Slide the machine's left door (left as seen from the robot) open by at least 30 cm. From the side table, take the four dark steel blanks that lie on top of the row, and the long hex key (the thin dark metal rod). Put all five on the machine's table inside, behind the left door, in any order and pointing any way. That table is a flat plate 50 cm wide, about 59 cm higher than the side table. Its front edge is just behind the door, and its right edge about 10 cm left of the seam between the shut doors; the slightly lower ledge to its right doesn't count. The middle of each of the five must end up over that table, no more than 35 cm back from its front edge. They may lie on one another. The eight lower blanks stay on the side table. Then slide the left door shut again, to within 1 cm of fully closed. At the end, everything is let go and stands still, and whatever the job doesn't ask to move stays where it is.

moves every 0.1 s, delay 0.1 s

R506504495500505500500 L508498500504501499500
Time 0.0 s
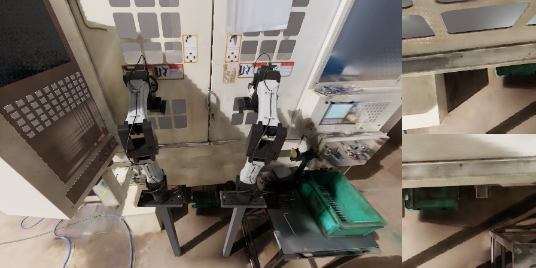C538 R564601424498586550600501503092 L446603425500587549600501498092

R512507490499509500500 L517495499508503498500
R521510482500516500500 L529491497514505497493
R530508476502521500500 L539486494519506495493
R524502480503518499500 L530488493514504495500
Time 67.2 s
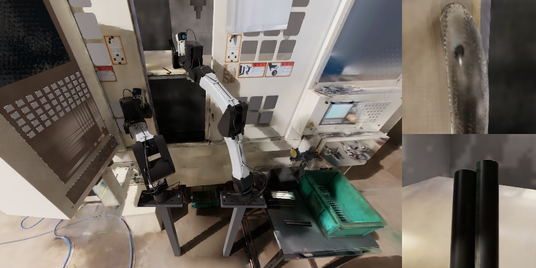C538 R470543475447488584584500554022 L432598443507508599600502493012

R501500502 L461500497498482499490
R501500502 L461500497498482499490
R501501502 L461500497499482499490
L461500497499482499490
R501501502 L461500497498482499490
R500501502 L461500497498482499490
R500501502 L461500497499482499490
R498510505497501498507 L461500497499482499490
R496518509494501496500 L461500497498482499490
R494528512491501494500 L461500497498482499490
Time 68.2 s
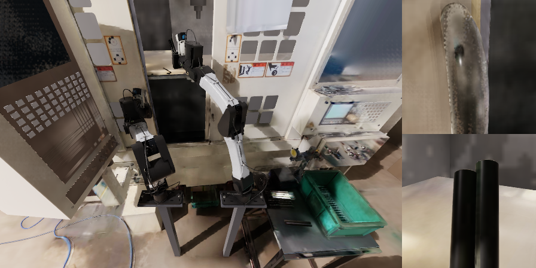C538 R470544475447489584584500554023 L432598443507508599600502493012

R493533514490500494500 L461500497499482499490
R493536514490501494500 L461500497499482499490
R494534513490501495500 L461500497498482499490
R496529510491501496500 L461500496498482499490
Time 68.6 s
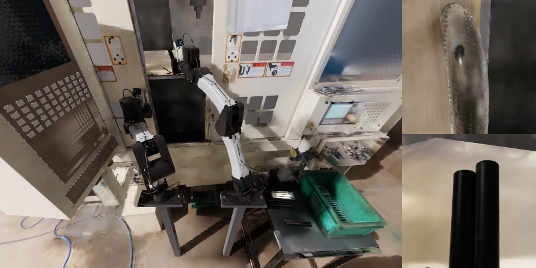C538 R468554479446501584584499554023 L432598443507508599600502493012

R494537513490501495500 L461500497499482499490
R493542515490501494500 L461500497499482499490
R492546516489501494500 L461500497498482499490
R491550517488501493500 L461500497498482499490
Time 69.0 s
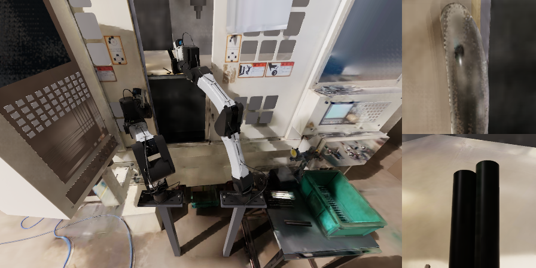C538 R468554479446502584584499554023 L432598443507508599600502493012

R490554519488501493500 L461500497499482499490
R490557520487501493500 L461499497499482499490
R489560521486501492500 L461500497498482499490
R489561521487501492500 L461500497498482499490
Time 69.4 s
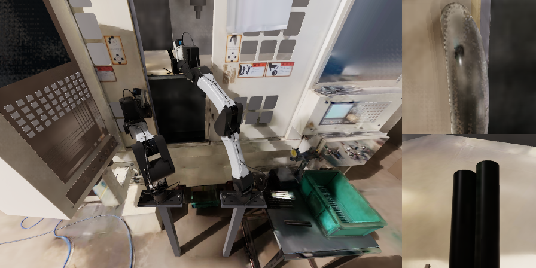C538 R468554479446503584584499554023 L432598443507508599600502493012

R489561521487501493500 L461500497499482499490
R489562521487501492514 L461500497499482499490
R490562520486501492513 L461500497498482499490
R491555517488501493508 L461500497498482499490
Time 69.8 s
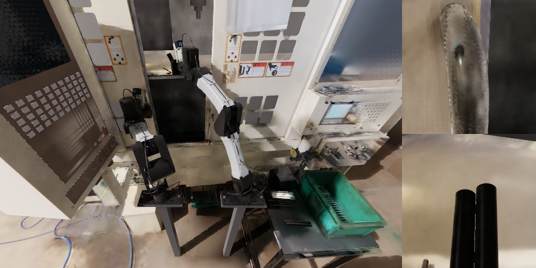C538 R467557480446505584584499554032 L432598443507508599600502493012

R494546513489501494500 L461500496499482499490
R494547513489501494500 L461500497499482499490
R494546513489501494500 L461500497498482499490
R496535509491501496500 L461500497498482499490
R499524505494501497500 L461500497499482499490
R502512500496501499500 L461500497499482499490
R505499495499501500500 L461500497498482499490
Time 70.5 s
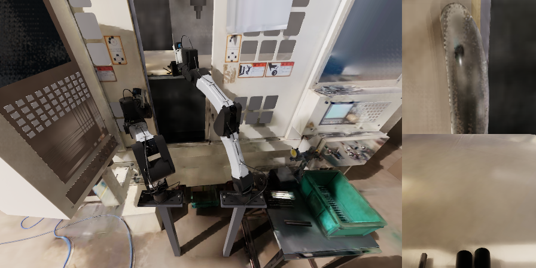C538 R466558481446505584584499554036 L432598443507508599600502493012

R512493484499501500500 L461500497498482499490
R518487473500501501500 L461500497499482499490
R524487462 L461500497499482499490
R526489456499501500500 L461500497498482499490
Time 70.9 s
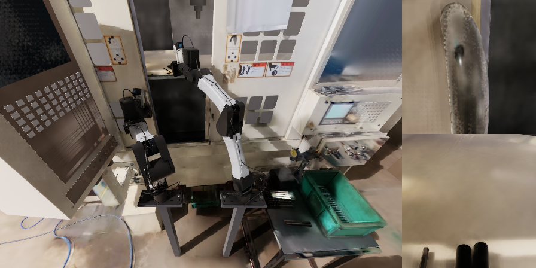C538 R469556477446505584584499554036 L432598443507508599600502493012

R524495458 L461500497498482499490
R523500460497501499500 L461500497499482499490
R520507461496501498500 L461500497499482499490
R518510462495501498500 L461500497498482499490
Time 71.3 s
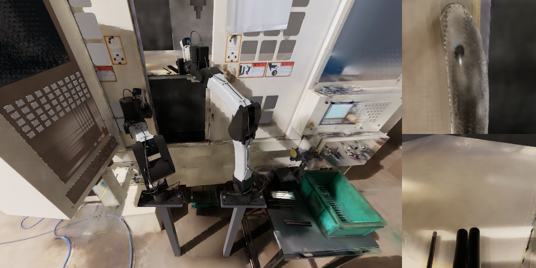C538 R477551466446503584584499554036 L432598443507508599600502493012

R518509464495501498500 L461500497498482499490
R517510468495502498500 L461500497499482499490
R515512472495502498500 L461500497499482499490
R510515481495502498500 L461500497498482499490
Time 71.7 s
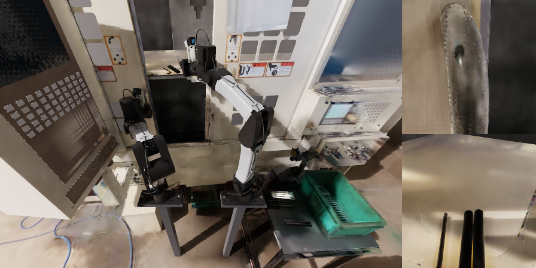C538 R484549453446503584584499554036 L432598443507508599600502493012

R508517485495502497500 L461500497498482499490
R506519488494502497500 L461500497499482499490
R505519488494502497500 L461500497499482499490
R506516488495502498500 L461500497498482499490
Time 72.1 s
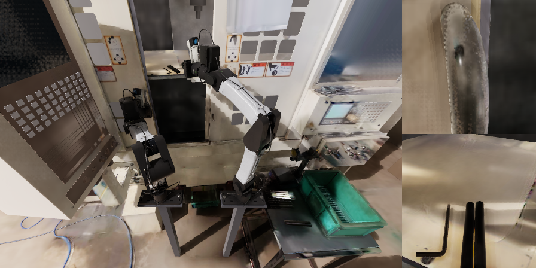C538 R486549448446504584584499554036 L432598443507508599600502493012

R506515489495502498500 L461500497498482499490
R505515492495502498500 L461500497499482499490
R504515492495501498500 L461500497499482499490
R504517492495501498500 L461500497498482499490
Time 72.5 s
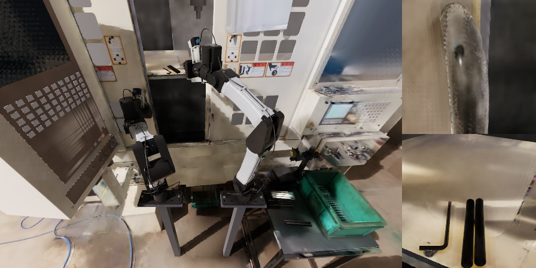C538 R488548446446504584584499554036 L432598443507508599600502493012

R504517491495501498500 L461500497498482499490
R502516492495501498500 L461500497499482499490
R501516495495501498500 L461500497499482499490
R500517497495502498500 L461500497498482499490
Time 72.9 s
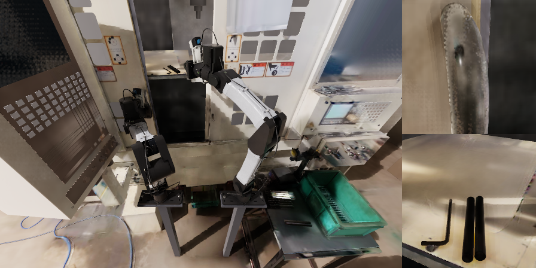C538 R489548444446504584584499554036 L432598443507508599600502493012

R500518498495502498500 L461500497498482499490
R501518498495502498500 L461500497499482499490
R501518498495502498500 L461500497499482499490
R501516498495502498500 L461500496498482499490
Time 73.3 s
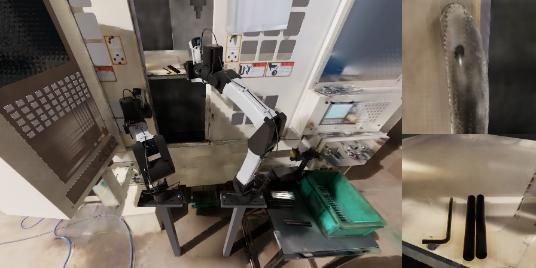C538 R489548444446504584584499554036 L432598443507508599600502493012

R501516498495501498500 L461500497498482499490
R501515497495501498500 L461500497499482499490
R501515497496501498500 L461500497499482499490
R501514497496501498500 L461500497498482499490
R501514497496501498500 L461500496498482499490
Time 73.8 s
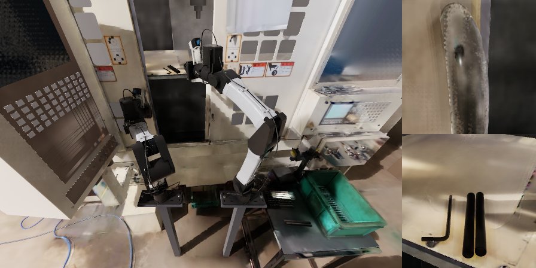C538 R489549444446505584584499554036 L432598443507508599600502493012

R501514497496501498500 L461500497499482499490
R501514497496501498500 L461499497499482499490
R501514497496501498500 L461500497498482499490
R501512498496501499500 L461500497498482499490
R500508499 L461500497499482499490
R500505500 L461500497499482499490
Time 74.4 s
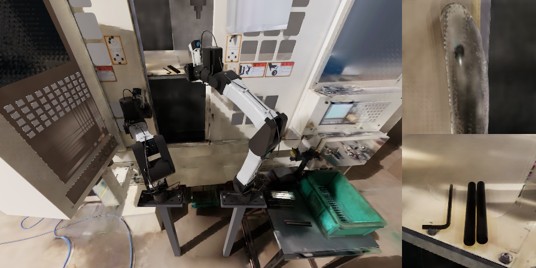C538 R489551443446508584584499554036 L432598443507508599600502493012

R500504500 L461500496498482499490
R500504500 L461500497498482499490
R500504500 L461500497499482499490
R500504500 L461500497499482499490
R500504500 L461500497498482499490
R500503500 L461500497498482499490
L461500497498482499490
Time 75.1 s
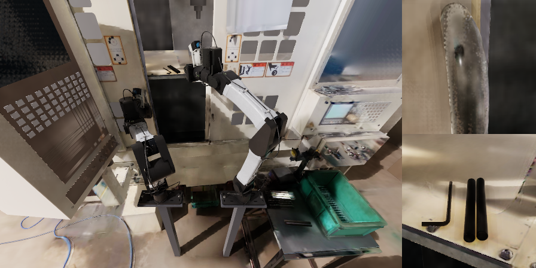C538 R489552443447509584584500554036 L432598443507508599600502493012

L461500497499482499490
L461500497499482499490
R512503496499503499500 L461500497498482499490
R524506492497506499500 L461500497498482499490
R536507489496509499510 L461500497499482499490
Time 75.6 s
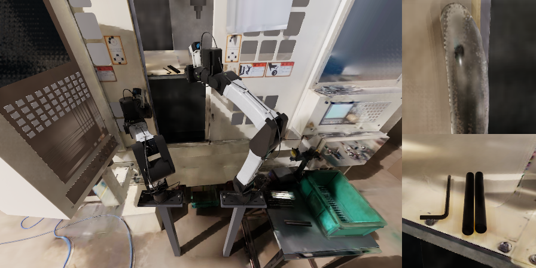C538 R490554442448511585585500553036 L432598443507508599600502493012

R542505488496512499510 L461500497499482499490
R546506490495513499505 L461500497498482499490
R533505497497511500500 L461500497498482499490
R532509500496511500500 L461500497499482499490
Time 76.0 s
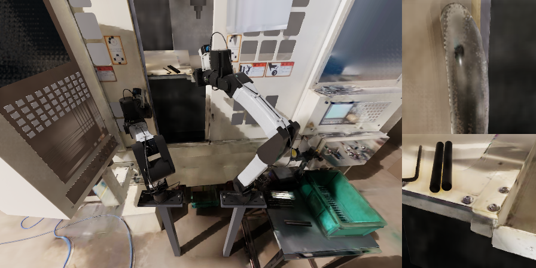C538 R502556436456516588589500545046 L432598443507508599600502493012

R534516501494513499500 L461500497499482499490
R541520500492515499500 L461500497498482499490
R533511500495512500500 L461500496498482499490
R534510500496513501500 L461500497499482499490
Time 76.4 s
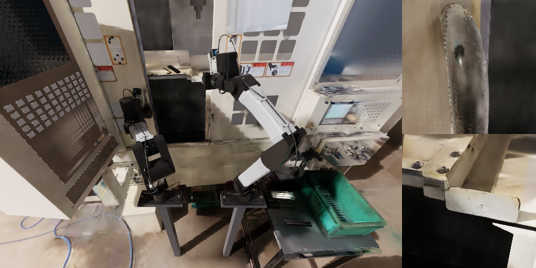C538 R511560435466523591594501535046 L432598443507508599600502493012

R536514500495514501500 L461500497499482499490
R542521500492516501500 L461500497498482499490
R543520500492517501500 L461500497498482499490
R543520500493517501500 L461500497499482499490
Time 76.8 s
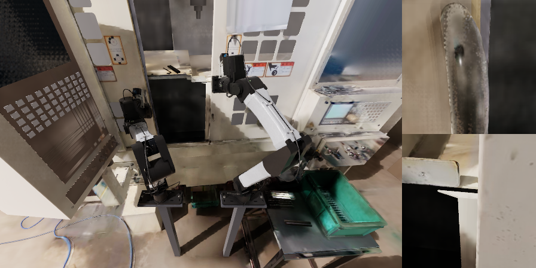C538 R523565433478529593597503522046 L432598443507508599600502493012

R541520501493516501500 L461500497499482499490
R541521500492516501500 L461500497498482499490
R541521500492516502500 L461500497498482499490
R539521500493516502500 L461500497499482499490
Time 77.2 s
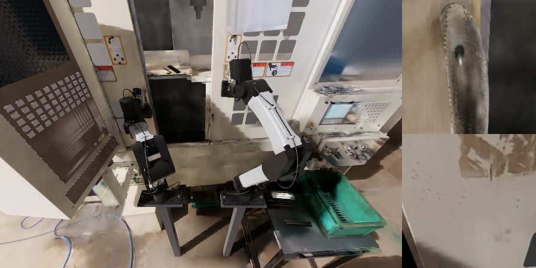C538 R537572431494537593600504505046 L432598443507508599600502493012

R538522498493516502500 L461500497499482499490
R538523495493516502500 L461500497498482499490
R538522495493516501500 L461500497498482499490
R538522493493516502500 L461500497499482499490
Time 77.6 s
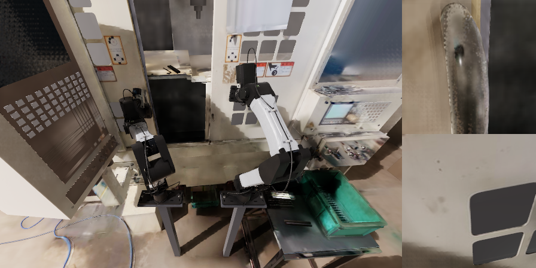C538 R551580429511546588599505485046 L432598443507508599600502493012

R538523491493517502500 L461500497499482499490
R536524490494516502500 L461500497498482499490
R535524488494516502500 L461500497498482499490
R535525486494517502500 L461500497499482499490
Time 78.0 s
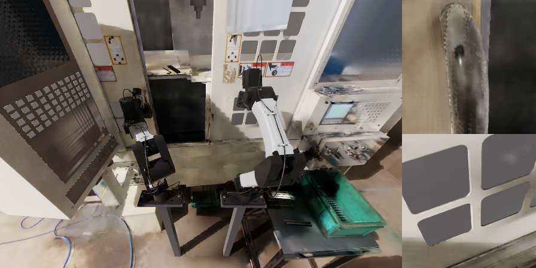C538 R563587425525553581594505467046 L432598443507508599600502493012

R534524485494517503500 L461500497499482499490
R534525483494517503500 L461500497498482499490
R533525482495517503500 L461500497498482499490
R532525481495516503500 L461500497499482499490
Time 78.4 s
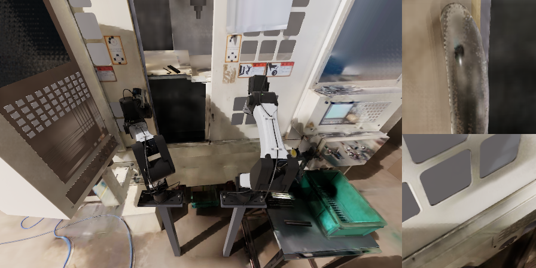C538 R574596419538559572587505451046 L432598443507508599600502493012

R531526479495516503500 L461500497499482499490
R529526477495516503500 L461500497498482499490
R527527477495515504500 L461500497498482499490
R519518485497510503500 L461500497499482499490
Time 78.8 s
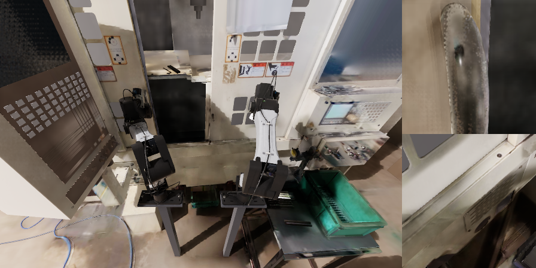C538 R584604411549563561576504435046 L432598443507508599600502493012

R518519484497510504500 L461499497499482499490
R519522481497511505500 L461500497498482499490
R522527477496513505500 L461500497498482499490
R515520484497508504500 L461500497499482499490
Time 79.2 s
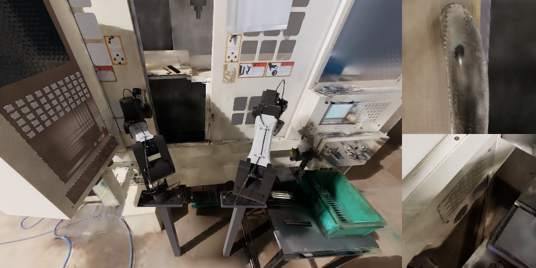C538 R591610403555566550565503424046 L432598443507508599600502493012

R515521485498508504500 L461499497499482499490
R517523482498509504500 L461500497498482499490
R520526478497510504500 L461500496498482499490
R514518486498506503500 L461500497499482499490
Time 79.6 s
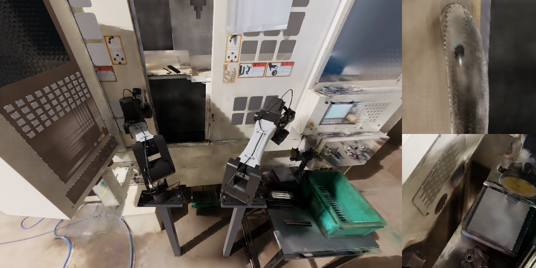C538 R597618395559570540553504415046 L432598443507508599600502493012

R513519487498505503500 L461500497499482499490
R516522484499506503500 L461500496498482499490
R519527478498508503500 L461500497498482499490
R518529477498507503500 L461500497499482499490
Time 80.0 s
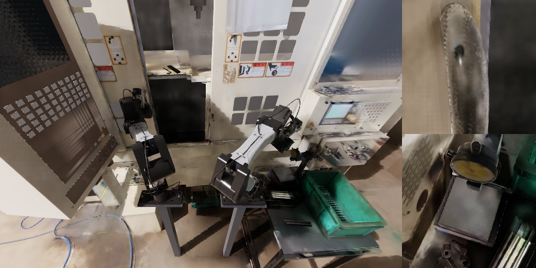C538 R602625387561573531542503409046 L432598443507508599600502493012

R516529478497506503500 L461500497499482499490
R516530478497506504500 L461500497498482499490
R511519488498502503500 L461500497498482499490
R510520487499502503500 L461500497499482499490
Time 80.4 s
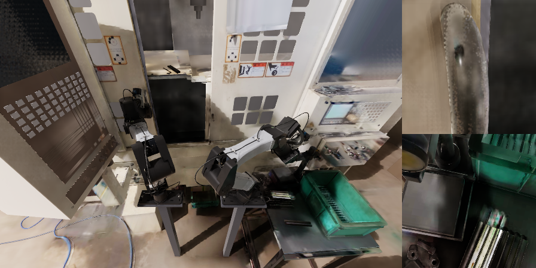C538 R608635378563575521529502404046 L432598443507508599600502493012

R513524484500503502500 L461500497499482499490
R514532477499505504500 L461500497498482499490
R509523485499501503500 L461500497498482499490
R509523486499500503500 L461500497499482499490
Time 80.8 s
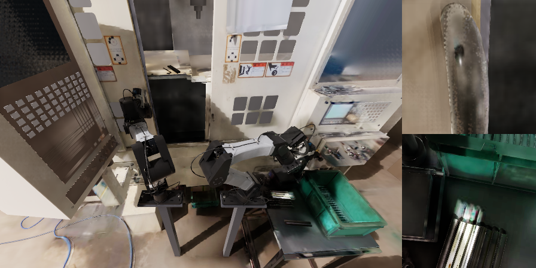C538 R612642370563576514520501402046 L432598443507508599600502493012

R511526484500501502500 L461500497499482499490
R511533478499503503500 L461500497498482499490
R507527485499501504500 L461500497498482499490
R507527485500500504500 L461500497499482499490
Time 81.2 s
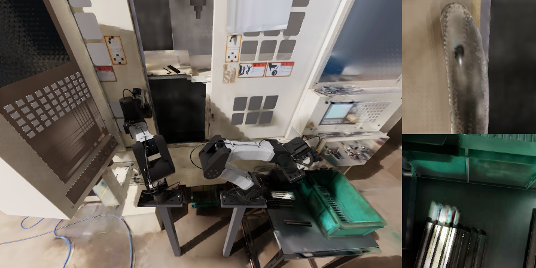C538 R615649364564576509513501401046 L432598443507508599600502493012

R509529482500500503500 L461500497499482499490
R509535478500502503500 L461500497498482499490
R505527486500499504500 L461500497498482499490
R504528487501499504500 L461499497499482499490
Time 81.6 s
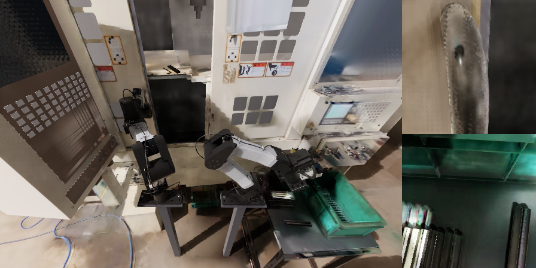C538 R618659355562578504506500400046 L432598443507508599600502493012

R508529484501500502500 L461500497499482499490
R506531484501501503500 L461500497498482499490
R504536484501501504500 L461500496498482499490
R506536483501501502500 L461500497499482499490
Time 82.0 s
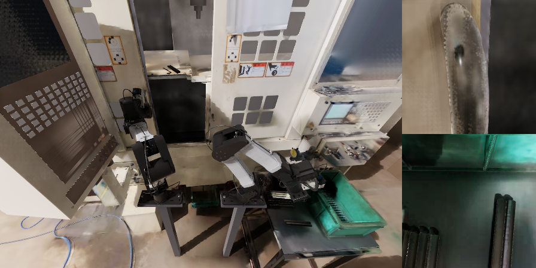C538 R620668349561579501501500400046 L432598443507508599600502493012

R502528489501500503500 L461500497499482499490
R499530492502500504500 L461500497498482499490
R504529490501501501500 L461500497498482499490
R503536489502502502500 L461500497499482499490
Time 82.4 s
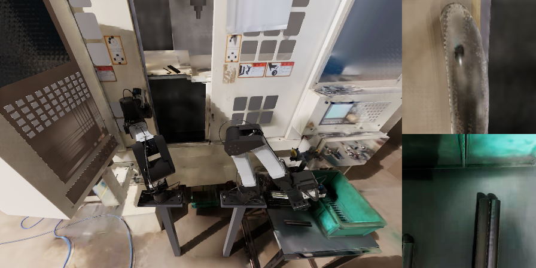C538 R623677344562579498497499400046 L432598443507508599600502493012

R499539491502502504500 L461499497499482499490
R499537494502501504500 L461500497498482499490
R499535496502501503500 L461500496498482499490
R497534499502501502500 L461500497499482499490
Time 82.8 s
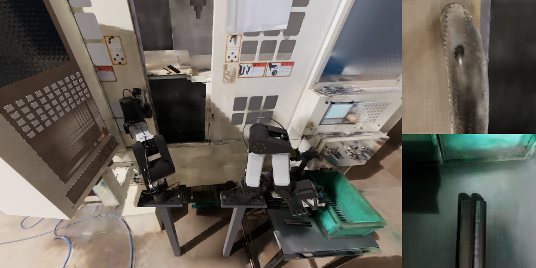C538 R625686341562579495493499400046 L432598443507508599600502493012

R495534500502502503500 L461500497499482499490
R494533501502502503500 L461500497498482499490
R495530501502502503500 L461500497498482499490
R495523501502502503500 L461500497499482499490
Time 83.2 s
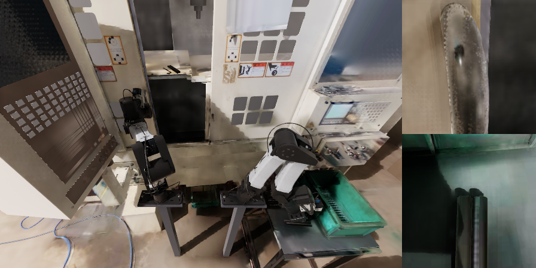C538 R625696340563578495492500400046 L432598443507508599600502493012

R495520501501502503500 L461500497499482499490
R497516500 L461500497498482499490
R496517501 L461500497498482499490
R497514501501501502500 L461500497499482499490
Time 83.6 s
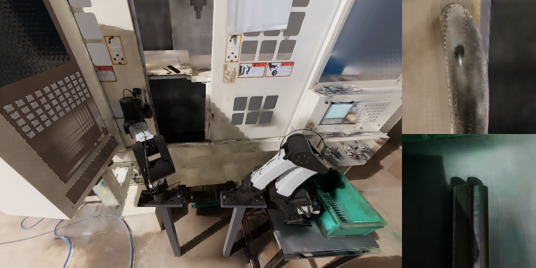C538 R625701340562578494490500401046 L432598443507508599600502493012

R498513501 L461500497499482499490
R499512501 L461500497498482499490
R499513501501501501500 L461500497498482499490
R500512501 L461500496499482499490
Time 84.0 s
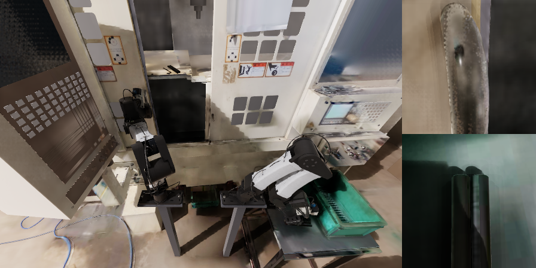C538 R624704340562578493489500401046 L432598443507508599600502493012

R500511501 L461500497499482499490
R501508500 L461500497498482499490
R502506500 L461500497498482499490
R503504500 L461500497499482499490
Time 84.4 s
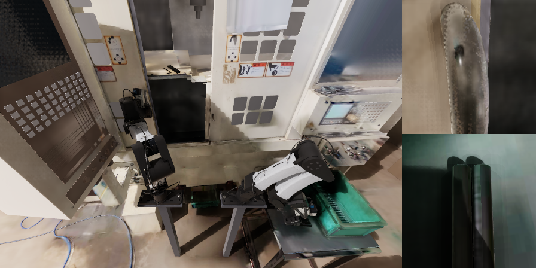C538 R624706341561579493488501401046 L432598443507508599600502493012

R503504500 L461500497499482499490
R503504500 L461500497498482499490
R503504500 L461500497498482499490
R503504500 L461500497499482499490
R503504500 L461499497499482499490
R503504500 L461500497498482499490
R503503500 L461500497498482499490
R502502500 L461500497499482499490
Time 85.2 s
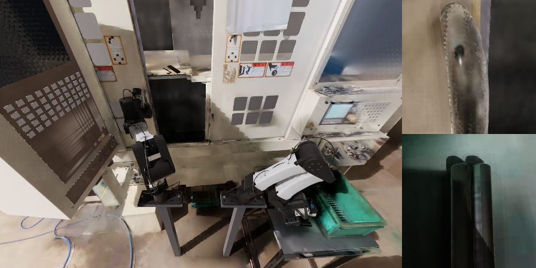C538 R624706340561579493488501401046 L432598443507508599600502493012

L461500497499482499490
L461500497498482499490
L461500497498482499490
L461500497499482499490
R502505500500500499500 L461500497499482499490
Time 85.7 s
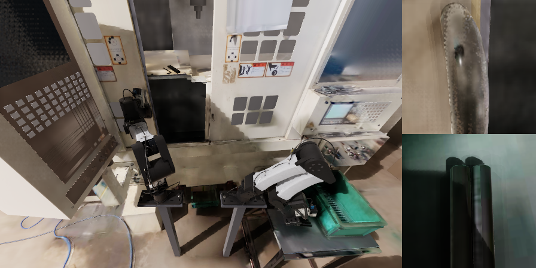C538 R624707340561579493488501401046 L432598443507508599600502493012

R503510500499499498500 L461500497498482499490
R501514500 L461500497498482499490
R498515501 L461500497499482499490
R499513501 L461500497499482499490
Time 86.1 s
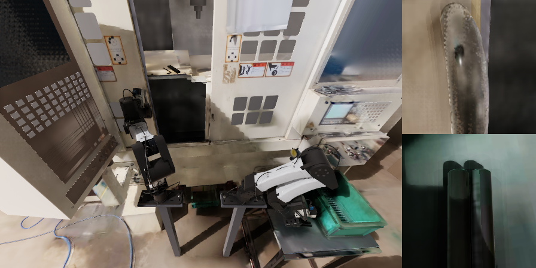C538 R625710340563577493488501401046 L432598443507508599600502493012

R499511500 L461500496498482499490
R498508501 L461500496498482499490
R498507501 L461500497499482499490
R499507501 L461499497499482499490
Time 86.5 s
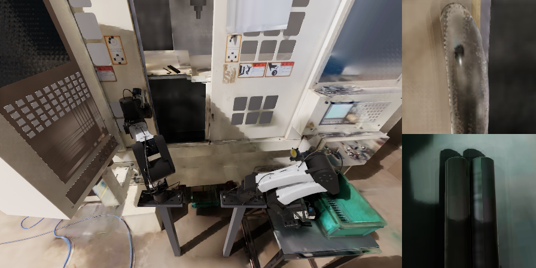C538 R625713340563577493488501401046 L432598443507508599600502493012

R499508501 L461500497498482499490
R497508501 L461500497498482499490
R495508501 L461500497499482499490
R494507502501499503460 L461500497499482499490
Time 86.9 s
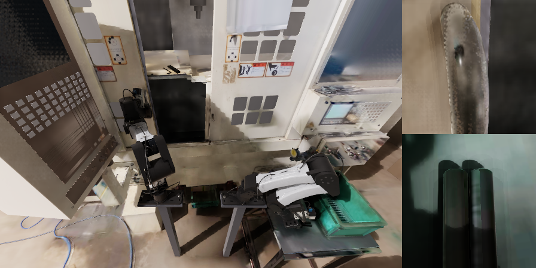C538 R627713340565576492488500401046 L432598443507508599600502493012

R494507502501499503460 L461500497498482499490
R492508501501500504477 L461500497498482499490
R492508501501500504479 L461500497499482499490
R492508501501500504479 L461500497499482499490
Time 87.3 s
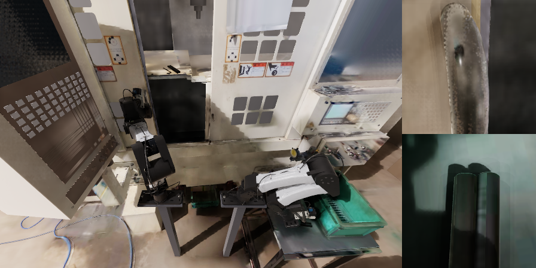C538 R627713340566575493488501401022 L432598443507508599600502493012

R492508501500500504479 L461500497498482499490
R492506501500500504490 L461500497498482499490
R491504501500500504490 L461500497499482499490
R492504501500500504490 L461500497499482499490
R492504501500500504490 L461500497498482499490
R492504501500500504490 L461500497498482499490
R492504501500500504490 L461500497499482499490
R492503501500500504490 L461500497499482499490
R492503501500500504490 L461500497498482499490
R493503501500500504490 L461500497498482499490
R493503500500500503490 L461500497499482499490
R494495500500500503490 L461500497499482499490
R493489501500500504490 L461500497498482499490
R495476500 L461500497498482499490
R495467500 L461500497499482499490
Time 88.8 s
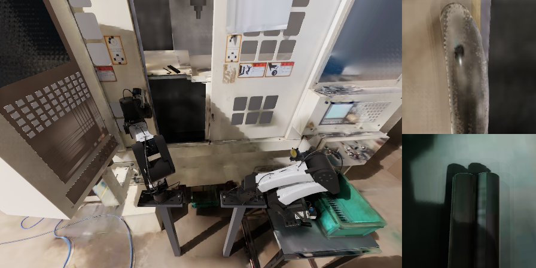C538 R626712340562578493488501401023 L432598443507508599600502493012

R500459498499499498490 L461500497499482499490
R507455497499498495490 L461500497498482499490
R508456496499497495490 L461500497498482499490
R506459497499496496490 L461500497499482499490
